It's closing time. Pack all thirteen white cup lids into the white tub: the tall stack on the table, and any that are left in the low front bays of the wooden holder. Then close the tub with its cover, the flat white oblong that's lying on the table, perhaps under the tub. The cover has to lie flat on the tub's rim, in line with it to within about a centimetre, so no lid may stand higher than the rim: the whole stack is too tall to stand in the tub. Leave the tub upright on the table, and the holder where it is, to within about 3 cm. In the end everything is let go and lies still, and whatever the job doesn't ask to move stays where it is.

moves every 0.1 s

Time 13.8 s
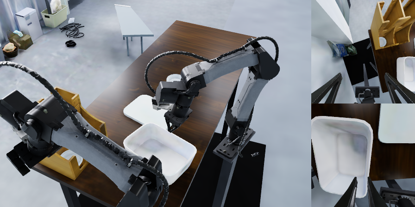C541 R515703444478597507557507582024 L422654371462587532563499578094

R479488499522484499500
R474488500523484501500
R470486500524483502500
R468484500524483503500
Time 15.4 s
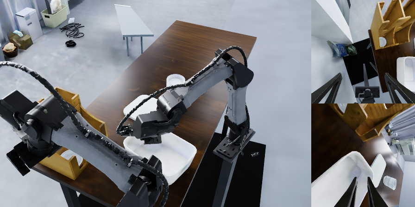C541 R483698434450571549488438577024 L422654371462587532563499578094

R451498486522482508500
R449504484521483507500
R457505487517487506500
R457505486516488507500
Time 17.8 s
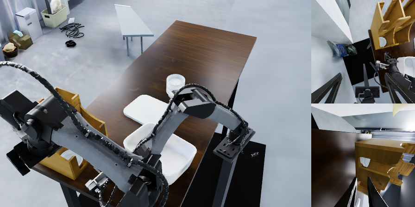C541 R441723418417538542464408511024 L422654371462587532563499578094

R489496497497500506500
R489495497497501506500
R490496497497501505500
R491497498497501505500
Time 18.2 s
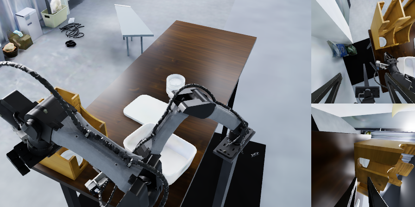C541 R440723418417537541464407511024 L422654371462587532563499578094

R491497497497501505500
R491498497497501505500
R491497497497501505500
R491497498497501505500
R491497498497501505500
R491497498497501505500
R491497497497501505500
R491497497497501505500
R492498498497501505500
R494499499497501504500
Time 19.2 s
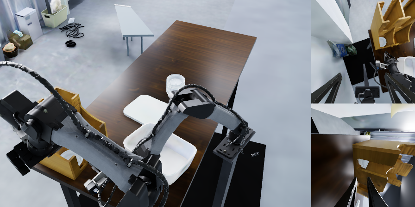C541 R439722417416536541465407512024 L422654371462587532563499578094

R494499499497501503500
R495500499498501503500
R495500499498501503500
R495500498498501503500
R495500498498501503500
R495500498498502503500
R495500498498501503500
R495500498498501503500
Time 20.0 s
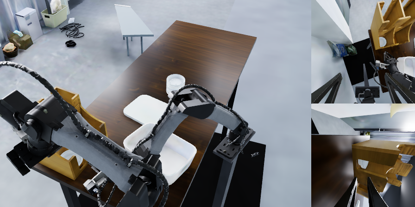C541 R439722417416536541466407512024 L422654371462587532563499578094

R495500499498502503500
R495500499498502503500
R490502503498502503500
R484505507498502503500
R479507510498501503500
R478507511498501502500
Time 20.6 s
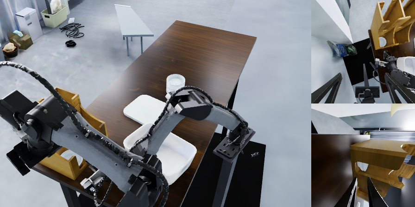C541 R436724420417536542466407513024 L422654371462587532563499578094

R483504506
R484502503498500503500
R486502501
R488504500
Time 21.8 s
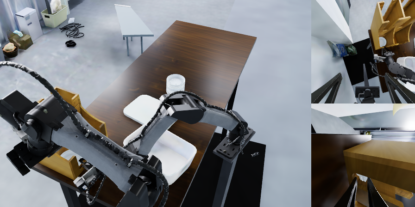C541 R429727423416536541466407513024 L422654371462587532563499578094

R495500500499501503500
R495500500499501503500
R495501500499501503500
R495501500498501503500
R495501500498501503500
R495501500498501503500
R495501500498501503500
R495501500498501503500
R495501500498501503500
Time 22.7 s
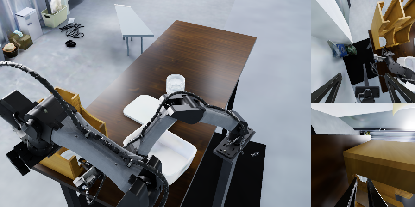C541 R428727423416536541467407513024 L422654371462587532563499578094

R496501500
R497500500
hold
hold
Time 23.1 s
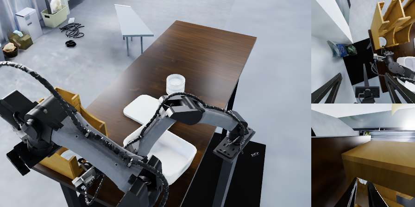C541 R427727423416535541468406514024 L422654371462587532563499578094

hold
hold
R498500501
R496500502
R495501503
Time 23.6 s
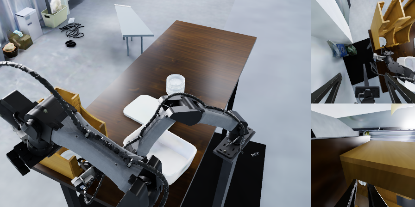C541 R427727423416534541469406515024 L422654371462587532563499578094

R495501504
R496501504
R498501504
R500502504
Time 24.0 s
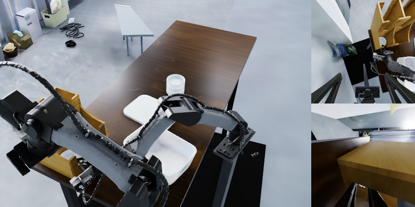C541 R425727423415534541469406515024 L422654371462587532563499578094

R500502504
R500502504
R500501504
R500501504
R500502504
R500502504
R500501504
R500501504
R500502504
R500502504
R500502504
R500501504
R500501504
R500501504
R500501504
R500501504
R500501504
R500501503
R500502503
R500501503
R500501503
R500501503
R500501503501500499484
R500502503501500499484
R501502503501500498492
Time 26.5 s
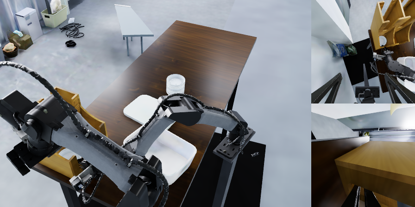C541 R425727424415534540469406515011 L422654371462587532563499578094

R501502501
R502502501
R502502501
R502502502
R502502501
R502502502
R502502502
R502502502
R502502502
R502502502
R502502501
R502502501
R502502501
R501502502
R501502502
R501501502
R501501502
R501501502
R501501502
R501501502
R501501501
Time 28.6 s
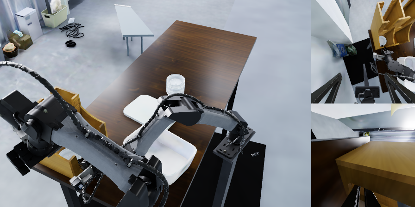C541 R425727424415535540468406515011 L422654371462587532563499578094

R501501501
hold
hold
hold
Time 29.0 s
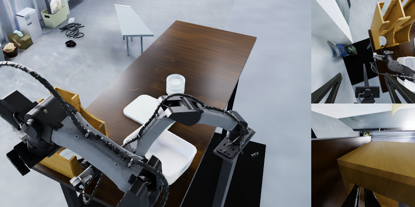C541 R425728424416535540468407514011 L422654371462587532563499578094

hold
R501491501
R501482500
R501472500
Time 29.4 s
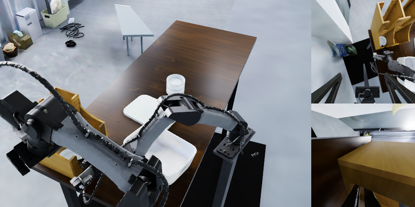C541 R425728424416536540467407514011 L422654371462587532563499578094

R501462500
R501445499
R499429498499501504500
R500500500500500500500
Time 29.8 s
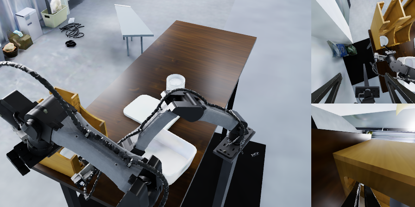C541 R427722425418540541461409512010 L422654371462587532563499578094

R500500500500500500500
R502512499
R503510499
R503508498
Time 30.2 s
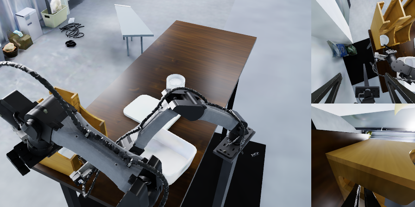C541 R426722425418540541462408512010 L422654371462587532563499578094

R503508498
R503499497
R504490496
R504475495
R503457495
R502437493
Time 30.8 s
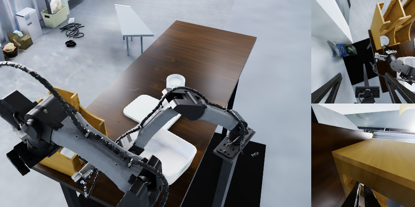C541 R428722426420544541456411510010 L422654371462587532563499578094

R501420493498500505500
R499427493498501507500
R514434485498501508500
R531446477498501506500
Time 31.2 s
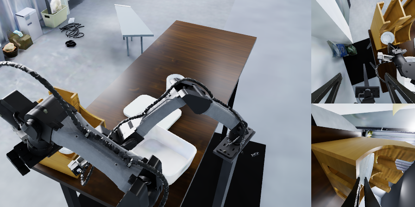C541 R429706426420543541458410511010 L422654371462587532563499578094

R535461477499501504500
R529467480499501505500
R519474484498501505500
R515481487498501504500
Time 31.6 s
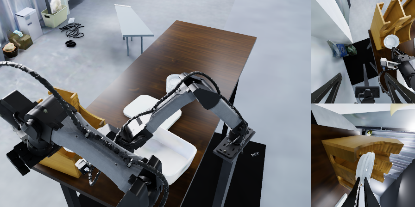C541 R436701423420543543457410510010 L422654371462587532563499578094

R514482487498500504500
R514479484497499505500
R514476482497499506500
R511474483496499507500
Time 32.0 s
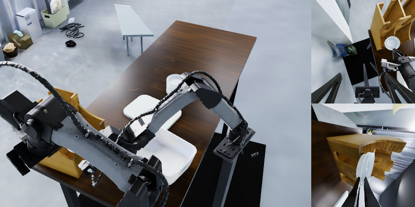C541 R438701422421544544456411510010 L422654371462587532563499578094

R508476485496499507500
R506479487497499506500
R505480488497499506500
R505481487497499506500
R505481487497499506500
R505481487497499506500
R505481487497499506500
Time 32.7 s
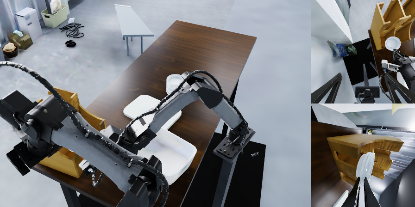C541 R439700422421543544457410510010 L422654371462587532563499578094

R505481487497499506500
R504482488497499506500
R501484492497499505500
R500490496498500504500
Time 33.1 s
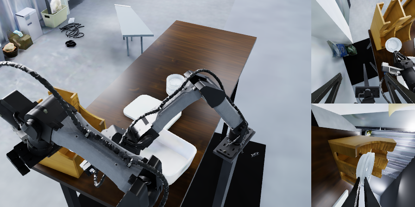C541 R441697419420542542459410511010 L422654371462587532563499578094

R499493498498500503500
R499493498498500503500
R499493497498500503500
R499493497498500503500
R499493498498500503500
R499493497498500503500
R499493497498500503500
R499493497498500503500
R499493497498499503500
R499493497498499503500
R499493498499499503500
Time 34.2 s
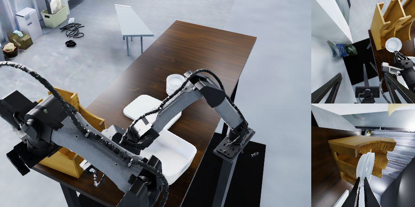C541 R441697419420542542459409511010 L422654371462587532563499578094

R499493497499499503500
R499493497
R499492497
R499492498
R513487495498500501500
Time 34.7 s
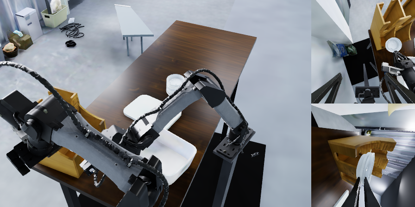C541 R441697419419541542459409512010 L422654371462587532563499578094

R526481491
R525482491
R531485493495501497500
R536494499493503492500
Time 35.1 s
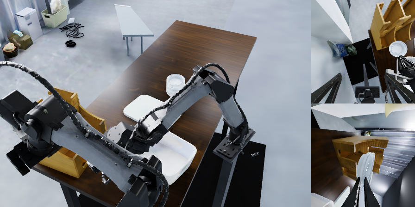C541 R448691417419542541460410515010 L422654371462587532563499578094

R546502504493504487500
R538505502494502489500
R540508500493502488500
R543511500492502487500
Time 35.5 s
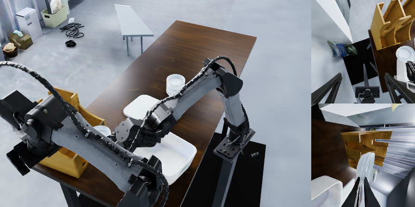C541 R460689419425551541454414522010 L422654371462587532563499578094

R550512500491502485500
R541509499493501487500
R541507500492501487500
R544509501492502486500
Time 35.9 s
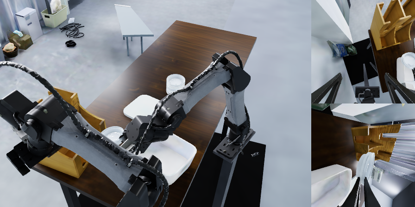C541 R471689419431561539446421529010 L422654371462587532563499578094

R551511501491502484500
R542510499493501487500
R543509500493502486500
R546511501493502485500
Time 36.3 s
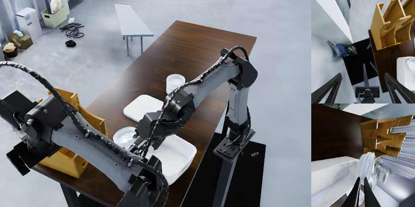C541 R483689420438570536440429536010 L422654371462587532563499578094

R553511502492502483500
R544509501493502486500
R545508501493502486500
R547510501493503485500
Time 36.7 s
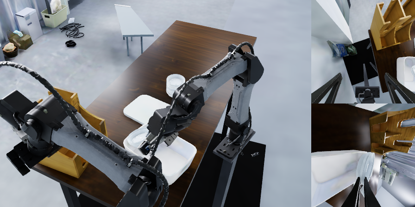C541 R495689421446578532435437542010 L422654371462587532563499578094

R555511501492502483500
R545509501493502485500
R542517502494502485500
R542527501494502485500
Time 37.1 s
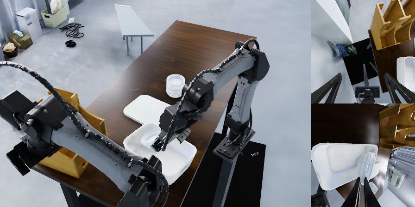C541 R506690422454585527430447548010 L422654371462587532563499578094

R537529501495501486500
R527534499497501489500
R515535497497501493500
R510534496498500495500
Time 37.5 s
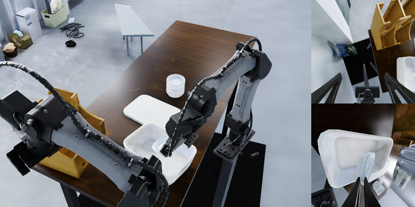C541 R514700424463589527427454550010 L422654371462587532563499578094

R506531494498499497500
R502527493497499498500
R501526493498499498500
R501524494498499497500
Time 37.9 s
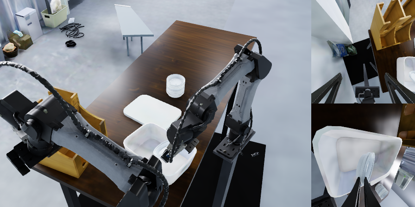C541 R514707423462589526427454551010 L422654371462587532563499578094

R501521494499499497500
R502520495499499496500
R504520496500499496500
R504520497500499496500
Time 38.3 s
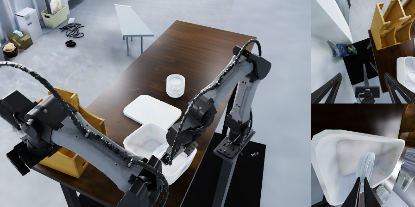C541 R514710423461589524428454551010 L422654371462587532563499578094

R505520498500499495500
R505520497501499495500
R505518497501499495500
R505515498501499495500
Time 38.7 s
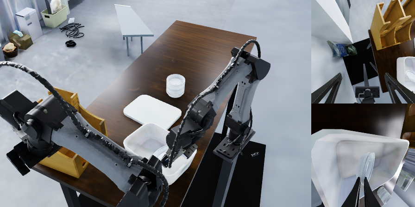C541 R514712422461589525428454551010 L422654371462587532563499578094

R505512498501499495500
R505511498500499495500
R506511498501499495500
R506511499501499495500
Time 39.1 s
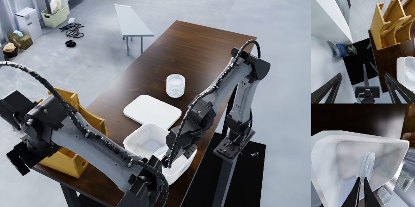C541 R513712422460589524428454552010 L422654371462587532563499578094

R506511499501499495500
R506511499501499495500
R506511499501499495500
R507511499501499495500
R507511499501499495500
R506510499501499495500
R505508499501499496500
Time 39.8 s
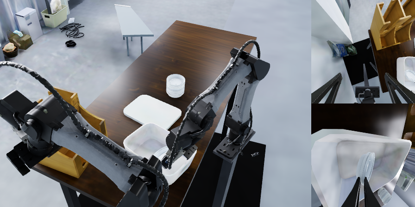C541 R514714422462589524427455551010 L422654371462587532563499578094

R505508499501499496500
R505507499500499496500
R505507499500499496500
R505507499501499496500
R504507499501499496500
R504507499501499496500
R504507499501499496500
R504506499501499497500
R504506499501499497500
R504505499500499497500
R504504499
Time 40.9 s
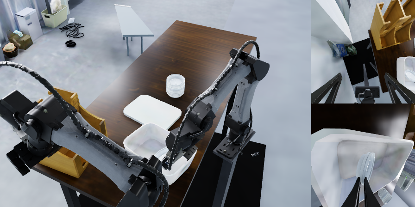C541 R514714422462589524427455551010 L422654371462587532563499578094

R504504500
R504504500
R503504500
R503506500
R503509500
R503511500
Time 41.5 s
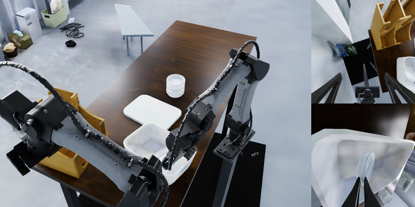C541 R514715422462589524427455551010 L422654371462587532563499578094

R503512500
R503510500
R502507500
R502505499500499498532
